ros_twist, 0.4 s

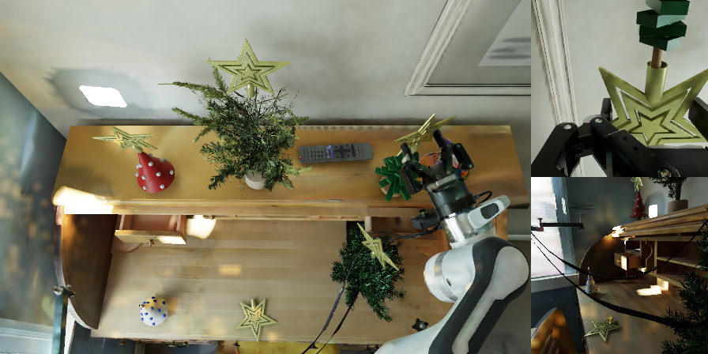R 773 -147 665, 81 55 21, -56 83 -1, 69. Camera 295 53 1413, 40 12 -91, 20 -98 -4

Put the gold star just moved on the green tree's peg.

twist: {linear: {x: 0.000, y: -0.002, z: -0.027}, angular: {x: 0.00, y: 0.00, z: 0.00}}
gripper: {position: 0.029}
